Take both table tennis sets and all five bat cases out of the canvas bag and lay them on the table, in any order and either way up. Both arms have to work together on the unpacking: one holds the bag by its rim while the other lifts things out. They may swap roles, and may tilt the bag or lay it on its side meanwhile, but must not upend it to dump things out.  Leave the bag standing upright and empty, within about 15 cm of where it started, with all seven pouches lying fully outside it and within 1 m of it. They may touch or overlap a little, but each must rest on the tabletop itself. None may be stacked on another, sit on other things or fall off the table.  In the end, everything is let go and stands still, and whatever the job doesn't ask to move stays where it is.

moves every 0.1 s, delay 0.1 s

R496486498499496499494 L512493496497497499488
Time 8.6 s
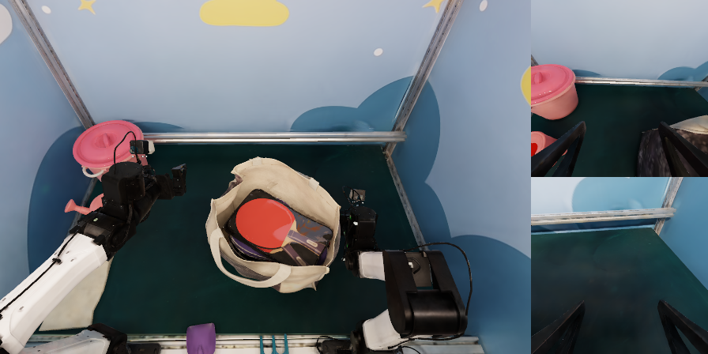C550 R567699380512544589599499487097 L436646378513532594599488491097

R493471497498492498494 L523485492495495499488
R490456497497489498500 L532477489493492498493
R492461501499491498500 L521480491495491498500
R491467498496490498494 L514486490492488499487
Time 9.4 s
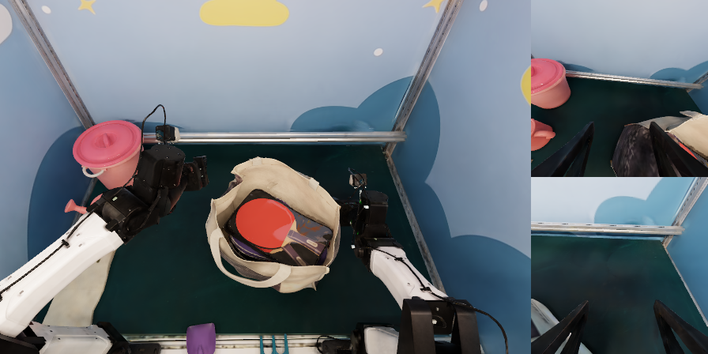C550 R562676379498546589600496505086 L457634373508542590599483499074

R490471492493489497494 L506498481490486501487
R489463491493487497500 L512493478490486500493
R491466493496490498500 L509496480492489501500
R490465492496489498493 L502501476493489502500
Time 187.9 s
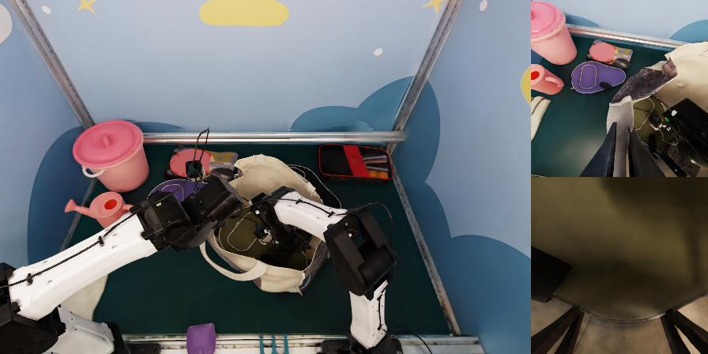C550 R521707338523596482562500578097 L465652352494568573599493514016

R496504501 L494499505500497498500
R496504501 L494499505500497498500
R496504501 L494499505500496498500
R496504501 L494499505500497498500
R496504501 L494499505500497498500
R496503501 L495498506501497498500
R497502501 L495499505500497498500
R497501501 L494499505500497498500
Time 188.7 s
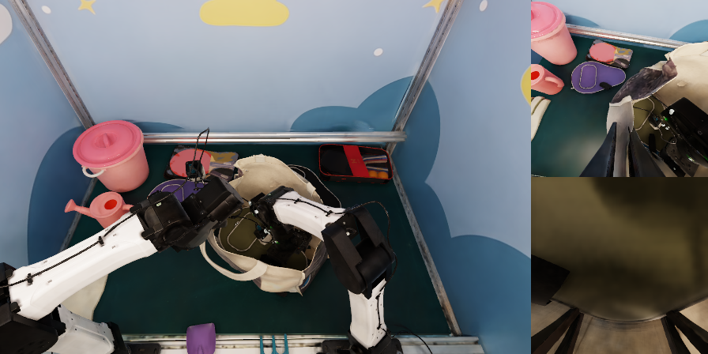C550 R521708338524595480563500577097 L465652352494568573599493514016

R497501501 L494499505500496498500
R497501501 L494499505500496498500
R497501501 L495499505500497498500
R497501501 L495498506501497497500
R497501501 L495498506501496497500
R498501501 L494499505500496498500
R498501501 L494499505500497498500
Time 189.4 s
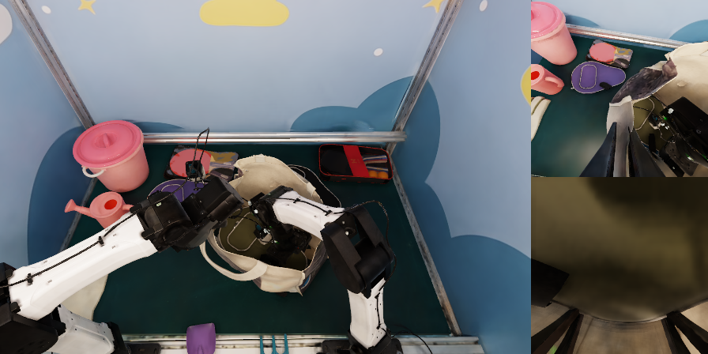C550 R521708338523595480564500577097 L465652352494568573599493514016

L494499505500497498500
R498502500 L495498506501497498500
R497503500 L494499505500497498500
R497503500499500500463 L494499505500497498500
R497503500499500500463 L494499505500496498500
R498503500500500500466 L494499505500496498500
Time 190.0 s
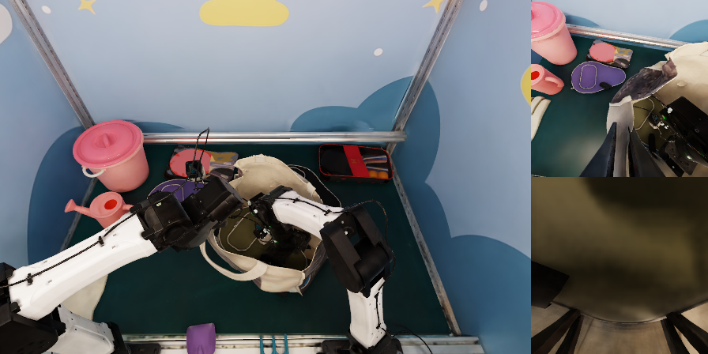C550 R520708338523595480564501577095 L465652352494568573599493514016

R498503500500500500466 L494499505500497498500
R498503500500500500466 L495498506501497498500
R498494495502502503490 L495498506501497498500
R499484491504504505490 L495498505500497498500
R499475487506506507490 L494499505500497498500
R500467483508507509490 L494499505500497498500
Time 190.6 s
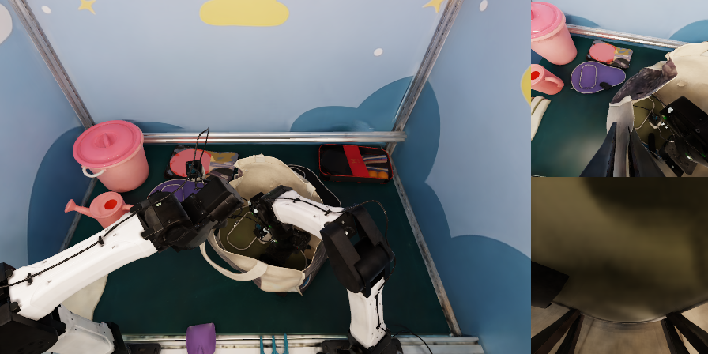C550 R520706338520596481567501575095 L465652352494568573599493514016

R501473486506505507490 L495499505500497498500
R502483488503503504490 L494499505500497498500
R502494490 L494499505500497498500
R503498490 L494499505500497498500
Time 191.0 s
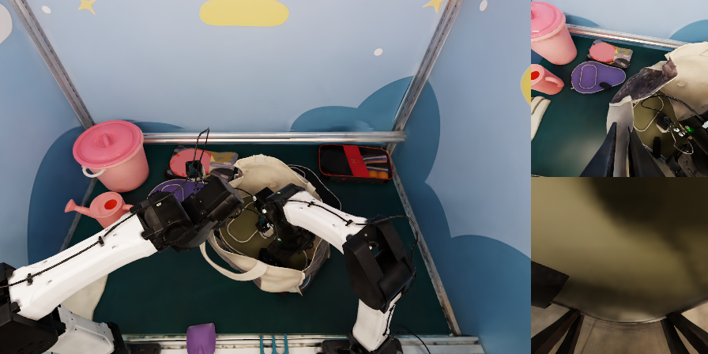C550 R519700336513598486570501571095 L465652352494568573599493514016

R503498491 L494499505500497498500
R503498491 L494499505500497498500
R504498492 L494499505500497498500
R504498492 L494499505500497498500
R504498492 L494499505500497498500
R504498491 L494499505500496498500
R504498492 L494499505500497498500
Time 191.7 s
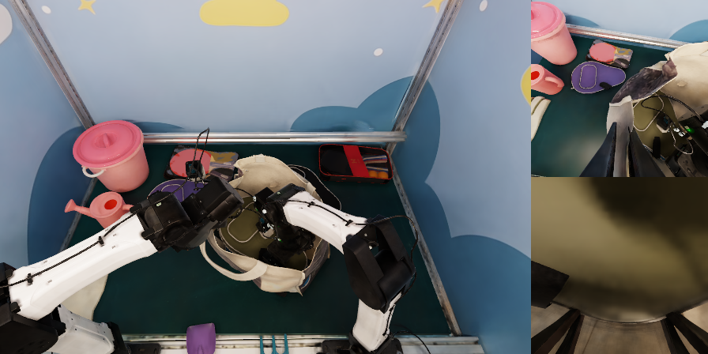C550 R519700336513598486571501570094 L465652352494568573599493514016

R503497493 L495498505500497498500
R501495495 L495498506501497498500
R501495495 L495498506501496498500
R501495495 L495498506501497498500
R501495494 L494499505500497498500
R501495494 L495499505500497498500
R502495495 L494499505500497498500
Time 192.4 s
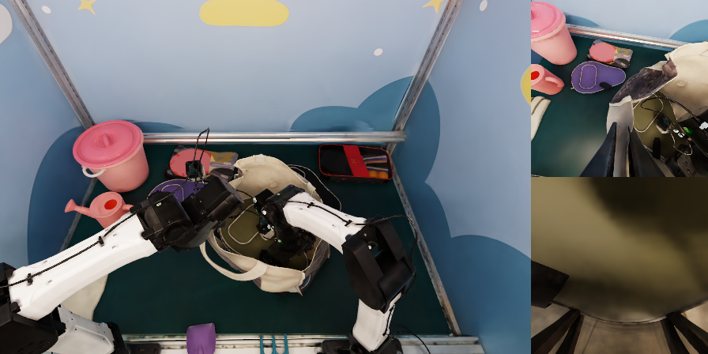C550 R519701335513598485571501571094 L465652352494568573599493514016

R503496495 L494499505500497498500
R503496496 L494499505500497498500
R503496496 L494499505500497498500
R502496496 L494499505500497498500
R502496496 L494499505500497498500
R502496496 L494499505500497498500
R503496496 L494499505500497498500
R500484493506501504490 L494499505500497498500
R498472490511502508490 L494499505500497498500
R495462489516504512490 L494499505500497498500
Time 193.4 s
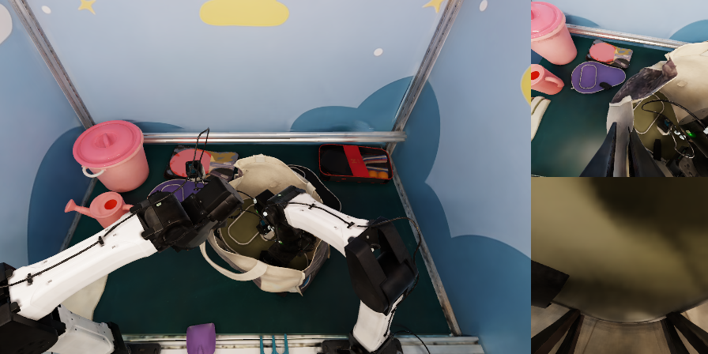C550 R520698333511599488571500571094 L465652352494568573599493514016

R492458492519505514490 L494499505500497498500
R492462495518506512490 L494499505500497498500
R493466497517507510490 L494499505500497498500
R496468501515506504490 L494499505500497498500
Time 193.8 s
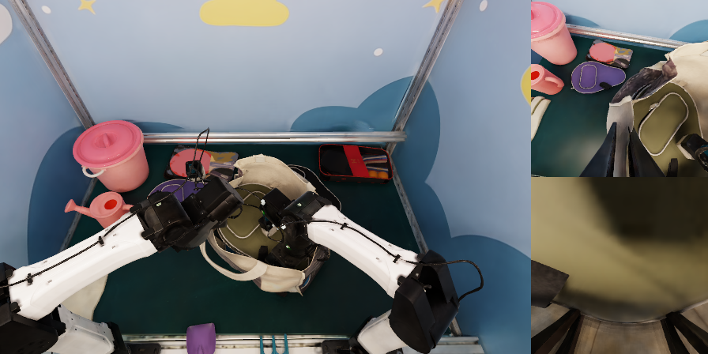C550 R517684331496600508574498568094 L465652352494568573599494513016

R499468502513505498490 L494499505500496498500
R501465502511504495490 L494499505500496498500
R502461502511504494490 L494499505500496497500
R505473501508503494490 L495498506501496497500
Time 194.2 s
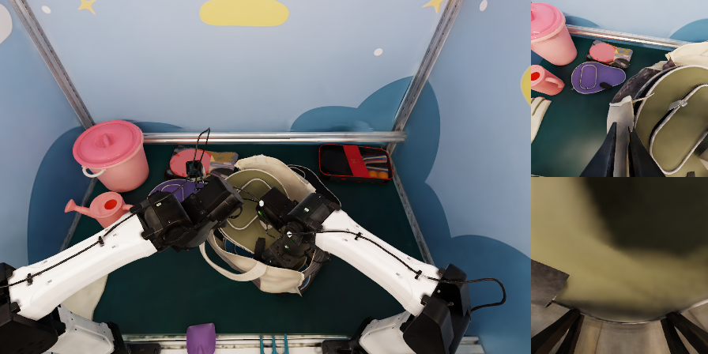C550 R516674331498598521576488563094 L465652352494568573599494513016

R504484500504502496490 L495498506501496497500
R504494499501501497490 L495498506501496497500
R502496499 L495499505500496497500
R501497498 L495499505500496497500
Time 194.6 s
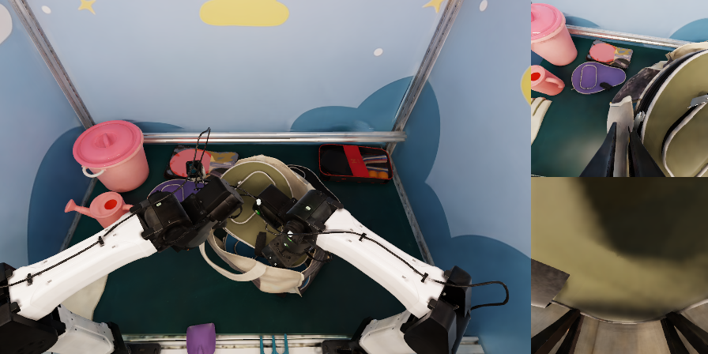C550 R517671332500597524578485561094 L465652352494568573599494513016

R501497498 L494499505500496497500
R501497498 L495499505500496497500
R501497499 L495499505500496497500
R501497498 L495499505500496497500
R500497498 L495499505501496497500
R500498498 L495498506501496497500
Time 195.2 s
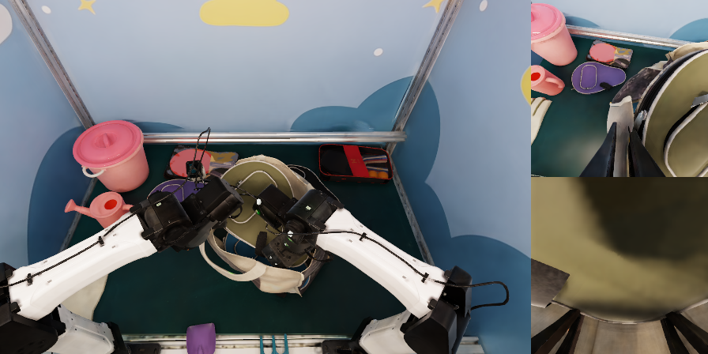C550 R517670332501597525578484561094 L465652352494568573599494513016

R500498498 L495499506501496497500
R500498498 L494499505500496497500
R500498498 L494499505500496497500
R500498498 L494499505500496497500
R500499498 L495499505500496497500
L495499505500496497500
L495499505500496497500
L495499505500496497500
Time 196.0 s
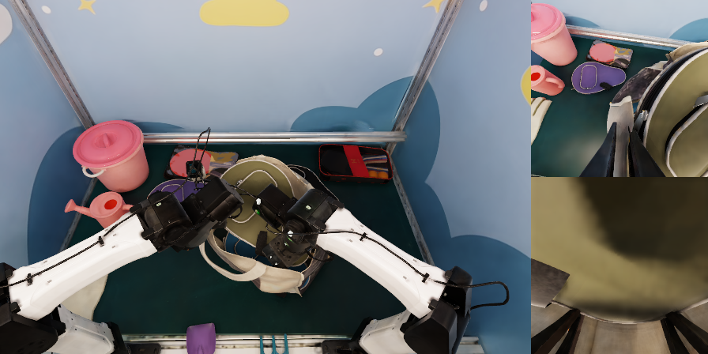C550 R517670332501597525578483561094 L465652352494568573599494513016

R501485500501504501490 L495499505501496497500
R502470501502509502490 L495499505501496497500
R502458503504514503490 L495499505500496497500
R504455503507514505490 L495499505500495497500
R509458501508513506490 L495499505500495496500
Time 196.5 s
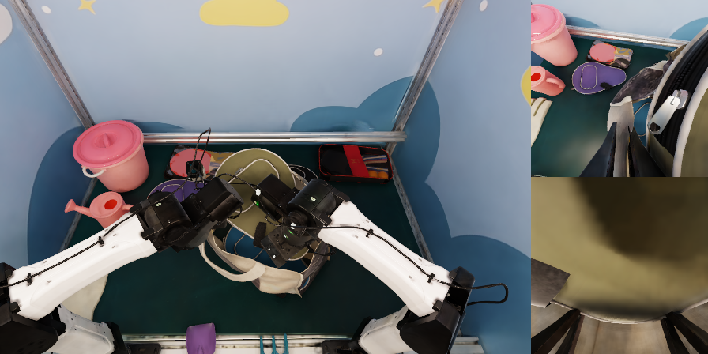C550 R516658332498596528582485555094 L465652352494568573599495513016

R512458502510512506490 L495499506501495496500
R509470507510510505490 L496498506501496496500
R508465509514506506490 L495499506500496497500
R509462509517503507490 L495499505500496497500
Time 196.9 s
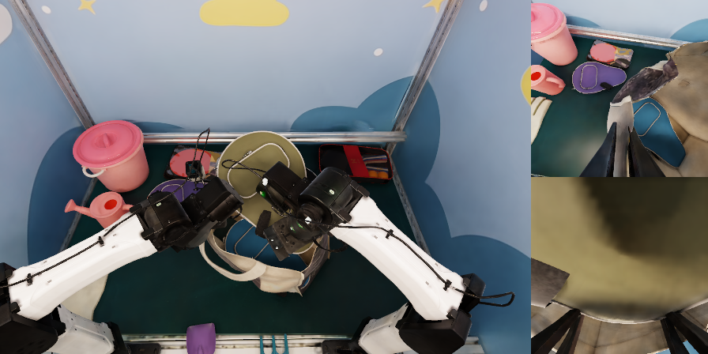C550 R518648331496595532586487549094 L464652352494568573599494513016

R508458510519502508490 L495499505500496497500
R511452512521501510490 L495499505500496497500
R513450514523500510490 L496499505500496497500
R512457515521500508490 L496499506500496497500
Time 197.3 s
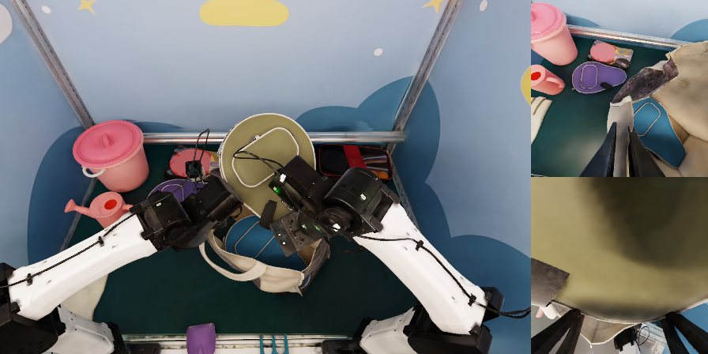C550 R520636330487588545586488549094 L464652352494568573599494514016

R520463520517506508490 L496499506500496497500
R527466526514513509490 L496498506501497497500
R529470529512516510490 L496498506501497497500
R532474527510516510490 L496499506500497497500
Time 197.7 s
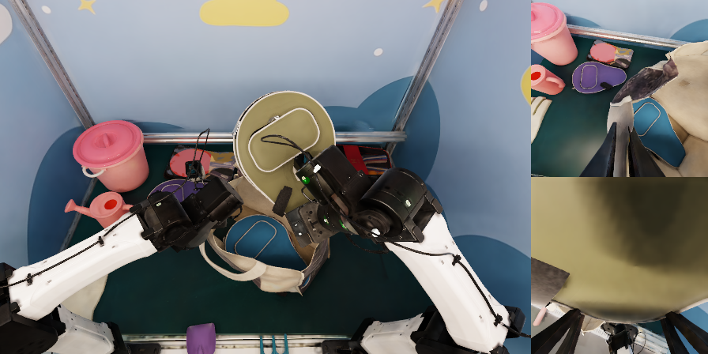C550 R528628334486583555590488541094 L464652352494568573599494514016

R534477525508515511490 L495499505500497497500
R537477526508515511490 L495499505500497497500
R525480521508510509490 L495499505500497497500
R523483521508510510490 L495499505500497497500
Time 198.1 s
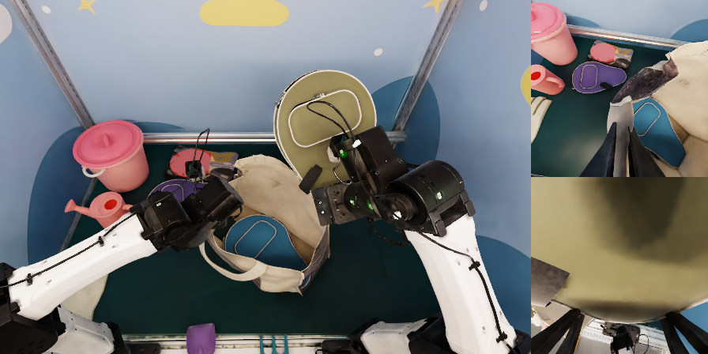C550 R541624340491581558597494523094 L464652352494568573599494514016

R527484523508511510490 L495499505500497497500
R530484526508513510490 L496499505500497497500
R530489528508516511490 L499487506500497497500
R528496531506516511490 L502475506500497497500
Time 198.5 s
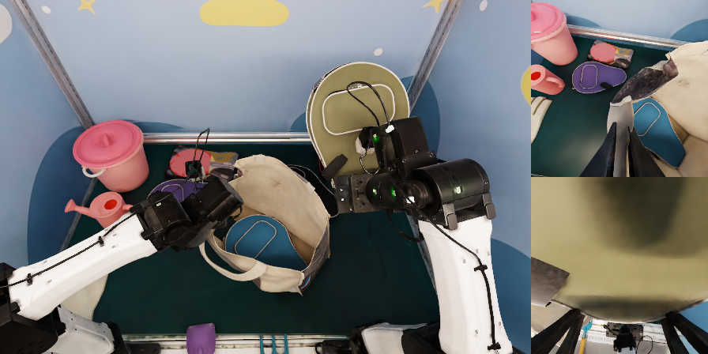C550 R550623342493581558600502510094 L464652352494568573599494514016

R526510533500518511490 L502474510501497497500
R523521534495518510490 L499475512502497495500
R514532532492517510490 L496477513504497493500
R510537528492518509490 L498477515504498492506
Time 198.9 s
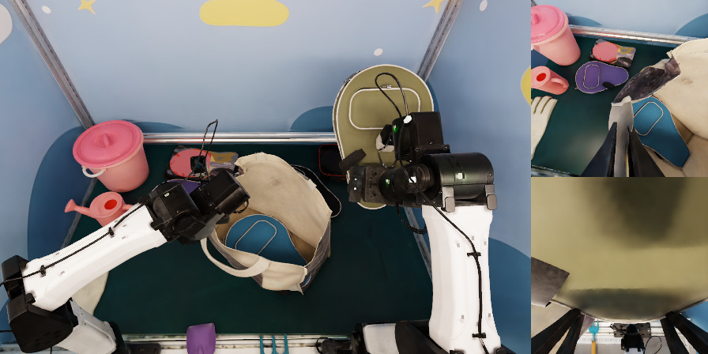C550 R558630347496586550599510492094 L464650354489571570599499516013

R507530523496516507490 L501478514505499492500
R508529524497517506490 L503478514505500493506
R509531526497518506490 L505478515505500492500
R509530526497517505490 L506478515505500491500
